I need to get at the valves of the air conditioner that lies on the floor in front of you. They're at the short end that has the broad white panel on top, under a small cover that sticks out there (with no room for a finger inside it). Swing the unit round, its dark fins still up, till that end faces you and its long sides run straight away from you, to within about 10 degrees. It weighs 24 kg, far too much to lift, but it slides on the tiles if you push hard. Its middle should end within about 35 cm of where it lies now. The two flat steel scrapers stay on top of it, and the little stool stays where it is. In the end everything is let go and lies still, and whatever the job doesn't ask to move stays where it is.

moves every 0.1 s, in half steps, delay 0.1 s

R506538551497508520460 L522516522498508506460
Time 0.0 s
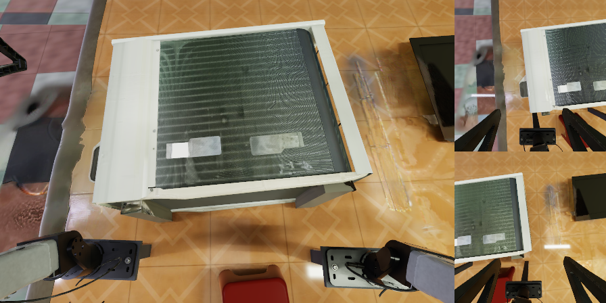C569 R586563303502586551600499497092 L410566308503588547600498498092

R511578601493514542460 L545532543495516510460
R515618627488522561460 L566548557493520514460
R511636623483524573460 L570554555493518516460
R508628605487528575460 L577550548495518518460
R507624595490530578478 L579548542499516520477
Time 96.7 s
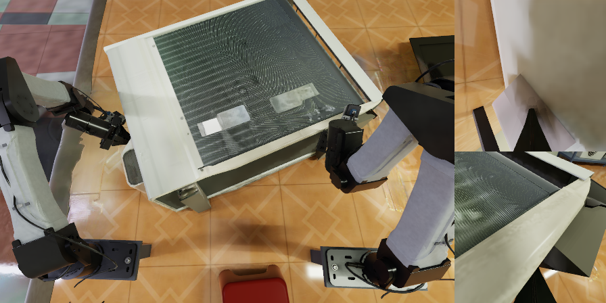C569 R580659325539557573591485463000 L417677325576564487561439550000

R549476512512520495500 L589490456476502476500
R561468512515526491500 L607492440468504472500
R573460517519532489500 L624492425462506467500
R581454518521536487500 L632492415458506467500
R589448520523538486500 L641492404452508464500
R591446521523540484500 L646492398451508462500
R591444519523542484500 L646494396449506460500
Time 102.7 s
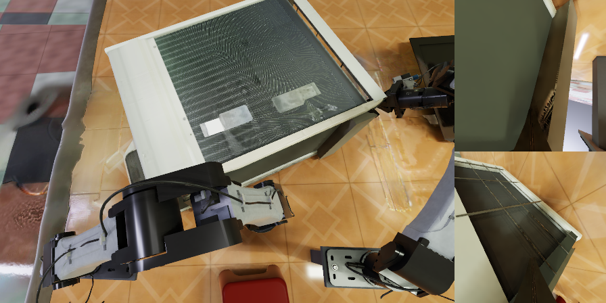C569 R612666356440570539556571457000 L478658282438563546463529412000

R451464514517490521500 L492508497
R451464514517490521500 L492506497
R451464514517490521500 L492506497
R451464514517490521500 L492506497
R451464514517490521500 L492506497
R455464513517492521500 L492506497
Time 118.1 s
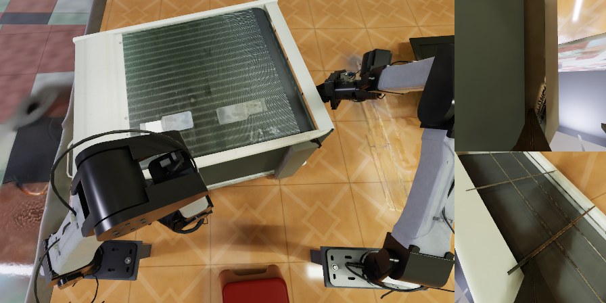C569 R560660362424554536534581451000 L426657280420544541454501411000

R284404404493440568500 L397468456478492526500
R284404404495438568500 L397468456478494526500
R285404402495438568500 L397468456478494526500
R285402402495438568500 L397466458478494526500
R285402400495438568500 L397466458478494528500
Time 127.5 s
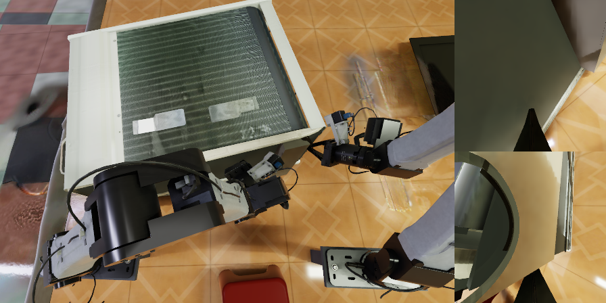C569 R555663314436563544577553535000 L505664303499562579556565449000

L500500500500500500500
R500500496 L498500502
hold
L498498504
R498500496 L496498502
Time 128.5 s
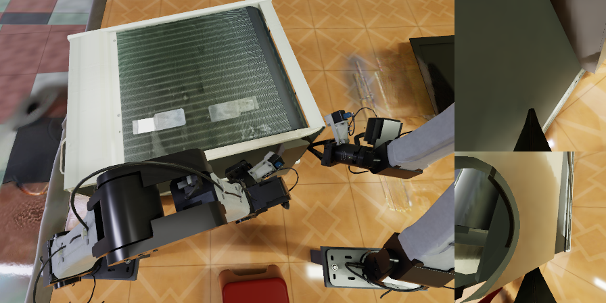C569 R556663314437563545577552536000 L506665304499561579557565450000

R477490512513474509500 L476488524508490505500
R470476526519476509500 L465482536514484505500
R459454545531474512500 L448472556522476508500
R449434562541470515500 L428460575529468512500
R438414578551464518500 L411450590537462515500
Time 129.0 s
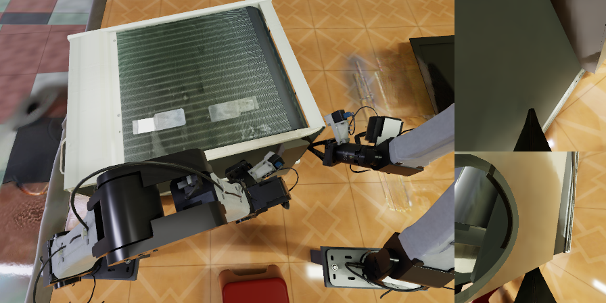C569 R556663314435563543576553539000 L506665304499561579557565450000

R427392591561458520500 L392438604543454517500
R421380599565456523500 L382432612547450519500
R416368604570452525500 L371426619551446522500
R412362608574450525500 L367424623553444522500
R500500500500500500500 L500500500500500500500
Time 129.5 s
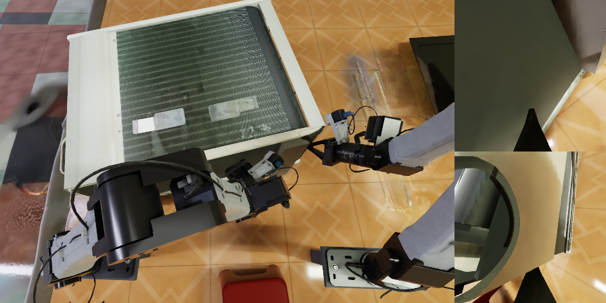C569 R556663314435562543576553539000 L505664304499561579557565451000

R500500500500500500500
R500504500 L500502504
L498502504
L498500506
L494498504
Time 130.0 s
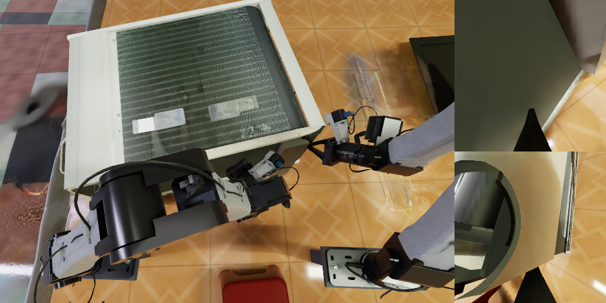C569 R556663315435562543576552539000 L506665304498561579558566451000

L494498504
L494498504
L494498504
L494498504
L496498504
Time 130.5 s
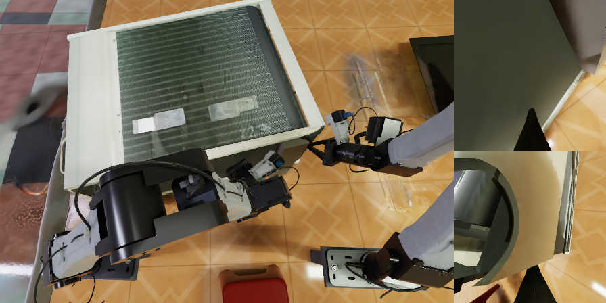C569 R556663315434562544575552541000 L506665304498561579558565451000

L496498504
R496500504502498502500 L519496515504496502500
R495502510 L542492527506496502500
R490488523510494503500 L525480544512490499500
R485472539518492503500 L494466556518484497500
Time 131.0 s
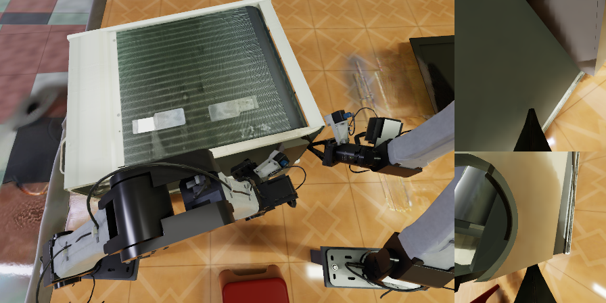C569 R556663315434561544575552541000 L510665305496561579556567451000

R477446563530488506500 L456448577528472502500
R468420584541482509500 L434430602540462505500
R461396599553476512500 L413412620550454508500
R451372617565472513500 L394396639559446510500
R447358626571468515500 L381386648565440513500
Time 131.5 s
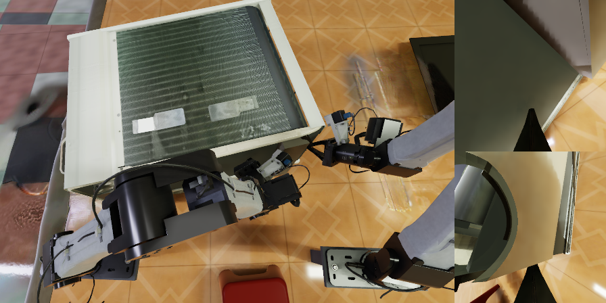C569 R556663315434561544575552541000 L511665306496561579557567452000

R442344632577464516500 L366376657569434515500
R441340628577462516500 L360372654571434517500
R500500500500500500500 L500500500500500500500
R500500500500500500500 L500500500500500500500
L500502504
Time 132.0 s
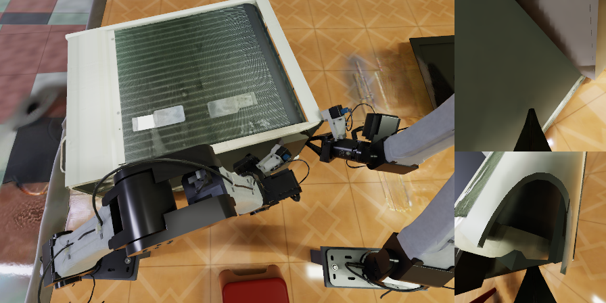C569 R553660318430556545572550549000 L510664308494559581558568455000

L500502506
L500500506
L498500506
L498500504
L498500504
R500506504490502501500 L495500510496504500500
R495510508484500499500 L493498516492510499500
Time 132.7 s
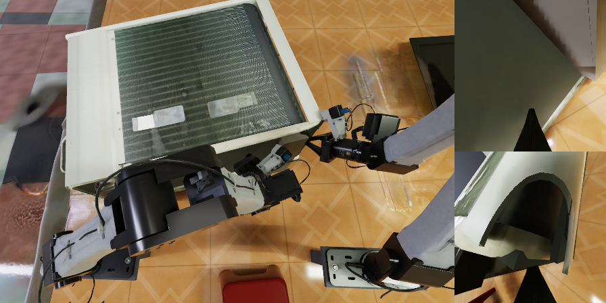C569 R553660318430556545571550549000 L510664309493558581559568456000

R494496524494498500500 L480490529498504502500
R491482539506496498500 L461480543506494506500
R482460559520492497500 L439458566516480507500
R474438580534488498500 L417440588527470508500
R465414598544484501500 L398422607535460511500
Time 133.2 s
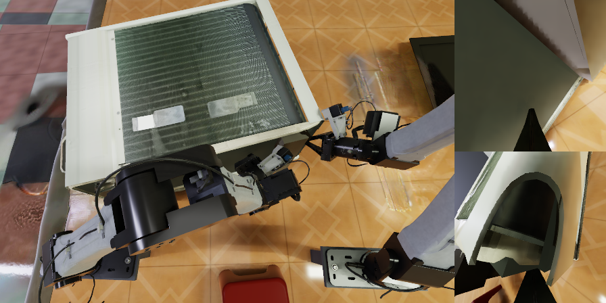C569 R552660318427555542569555547000 L512665309496559581558567454000

R456392613556480504500 L379406626545450513500
R451378623562476504500 L368396635549444514500
R447364628568474507500 L355386642555440516500
R449360629570472507500 L351382642557438518500
R500500500500500500500 L500500500500500500500
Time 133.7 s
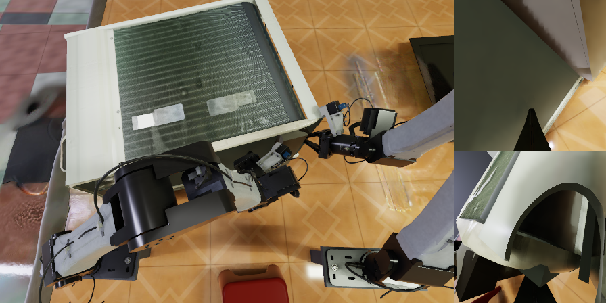C569 R550658320426553541567555550000 L511664311496558581559567455000

R500500500500500500500 L500500500
R502504500 L498500506
R502504500 L498500506
L497500508
L497500508
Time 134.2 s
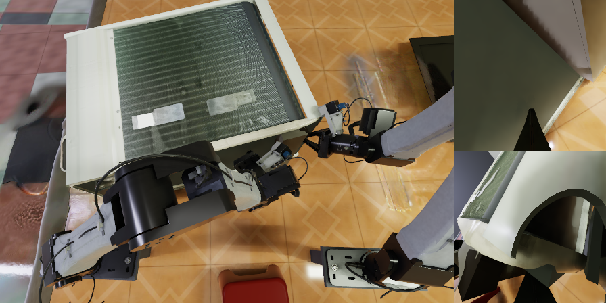C569 R549658320425552541566555551000 L511664311495558581559568455000

L497500508
L497500508
R500516504508494495500 L493498512501500508500
R497528508515486491500 L491496515501506514500
R494516522519486491500 L478486530507498515500
R489500535521488491500 L467476546513492513500
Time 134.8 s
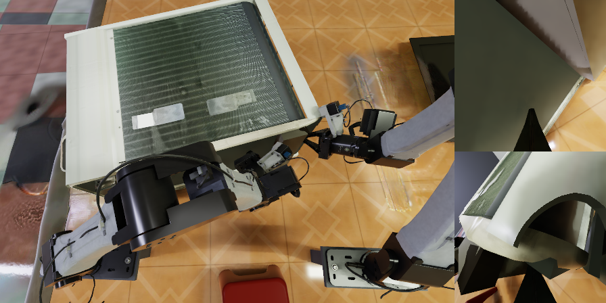C569 R550659320423548541563553557000 L511664311495558582556569455000

R482478555527490490500 L445458568523478512500
R475456574535488492500 L425442591533468512500
R467436590545484493500 L404426607541458513500
R460414607555482494500 L385410624549450516500
R454402615561480494500 L372400631553444518500
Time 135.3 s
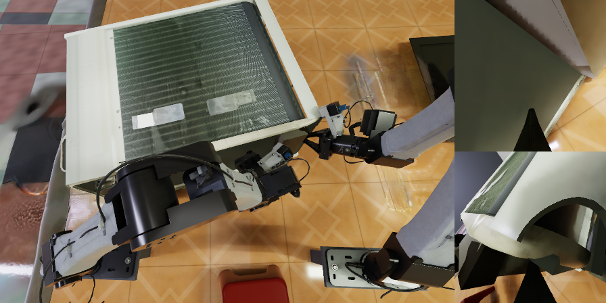C569 R549659320422547541562551560000 L511664311495557582554570454000

R451390623564478497500 L360392638559438518500
R449384619564476499500 L356388638561436520500
R500500500500500500500 L500500500500500500500
R500500500500500500500 L500500500
R498496504 L498502506
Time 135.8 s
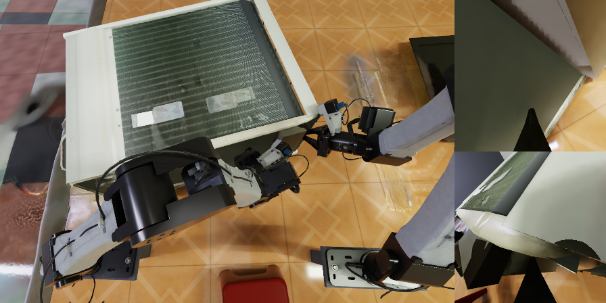C569 R549658322423547542563545564000 L510664313494557582555571455000

R496496504 L498500506
R498496504 L498500506
R498496504 L496498506
R498496504 L496498506
R498496504 L496500506
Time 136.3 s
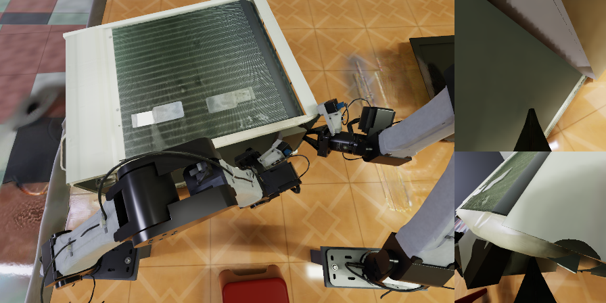C569 R549658322423547542563545564000 L511664313493556582555571456000

R495510508506494496500 L491500511501502508500
R493522510513486491500 L489500515501506514500
R490508523519486491500 L476490530507500515500
R487490537523488494500 L465480546511492513500
R480468557527488494500 L443464566521478512500
R473448574536486497500 L421446589529468512500
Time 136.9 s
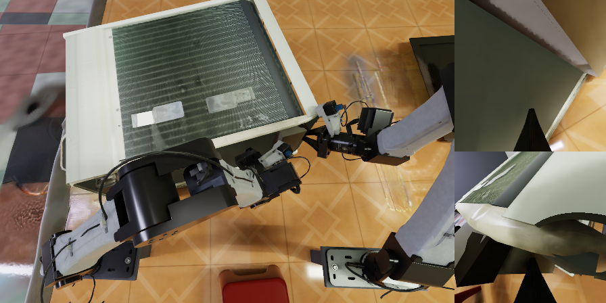C569 R549660322422546541560541569000 L511664313493556582551573454000

R465428592544484497500 L400430607539458513500
R458408605554480498500 L381414622547448515500
R454396615558478498500 L368404631551444516500
R449384621564476499500 L358396636555438518500
R449378617564476501500 L352392634557436520500
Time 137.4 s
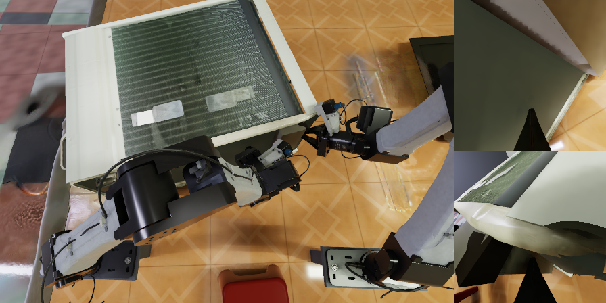C569 R549659325422547542560537570000 L510663315493556583551573455000

R448374607562474504500 L348390629559436522500
R500500500500500500500 L500500500500500500500
R500500500500500500500 L500500500
R500504498 L500502504
R500504498 L498500506
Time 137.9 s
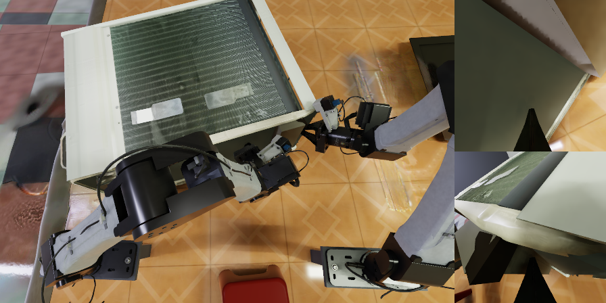C569 R548659327422546543560534572000 L510663317491555583552574457000

R500504498 L498500506
R500502498 L496500506
L496500506
R498512502506492494500 L493504512500502506500
R496524504511486489500 L489508515497508510500
R491508517517484489500 L476498530503502512500
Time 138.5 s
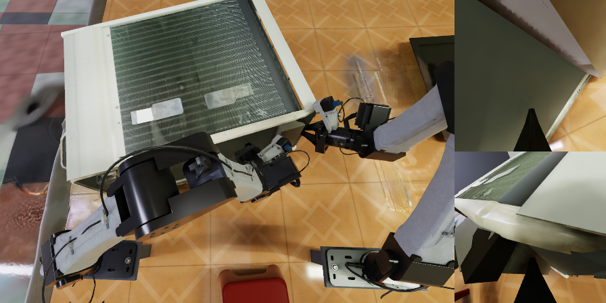C569 R548660327422546543560532573000 L510663317491554583552574457000

R486484529521486493500 L461488543509492513500
R476458548528486496500 L433472563517480511500
R467436566536484499500 L412454584527468512500
R458416581544482499500 L390438600533458512500
R449396595554478500500 L369422617541448515500
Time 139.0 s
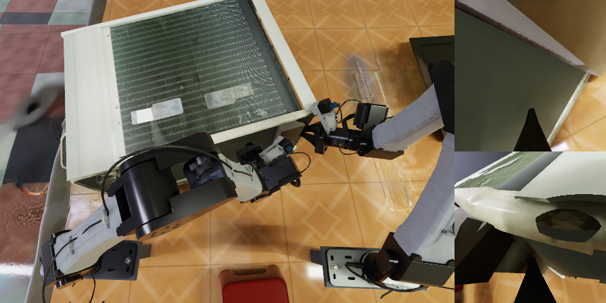C569 R548662327422547541558528577000 L511663317492554584548576456000

R444384602558476500500 L356414626547442515500
R440372610564474503500 L344404633551436518500
R438364610566472503500 L338400633553434520500
R436360606566472505500 L334396630555434520500
R433358599562470508500 L332396628555432522500
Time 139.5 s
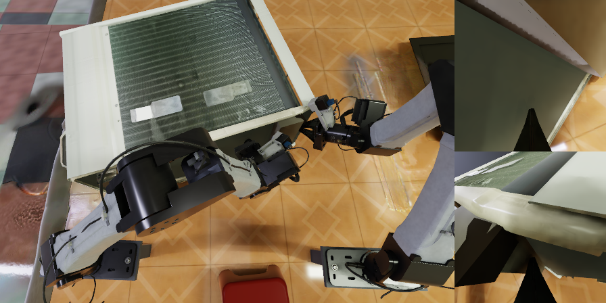C569 R548661331424548544558521578000 L510662321491553584550576458000

R431356593557468510500 L330396626552432524500
R432360585553468512500 L337398622550434524500
R500500500500500500500 L500500500500500500500
L500500500500500500500
R500496494 L494498500
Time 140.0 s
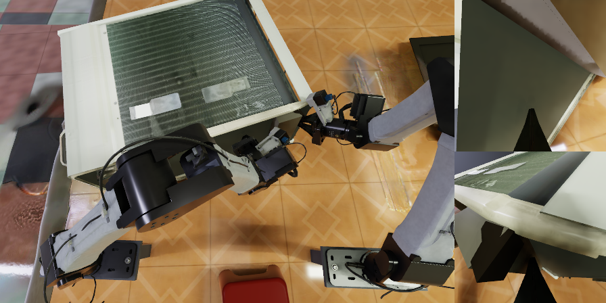C569 R547660334424547544557518580000 L508661323488551585551577462000

R500496494 L494498500
R500496494 L494498502
R500496494 L494498502
R500496494 L492498501
R521498482494506502500 L486490477500502506500
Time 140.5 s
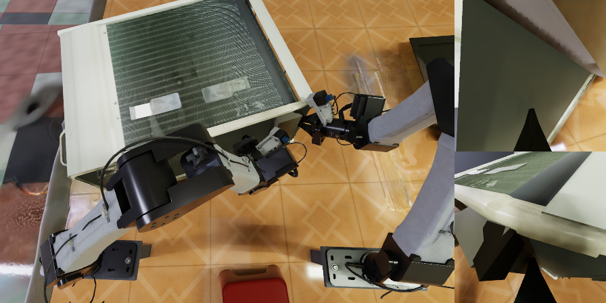C569 R547660334424547545557517580000 L508661323487551585552577462000

R544498469490514503500 L477484452497508510500
R580492478463538515500 L445482428494516526500
R608480502442558526500 L426476410487524535500
R612466532429572537500 L424470408483532541500
R608462554427576541500 L422472412481536547500
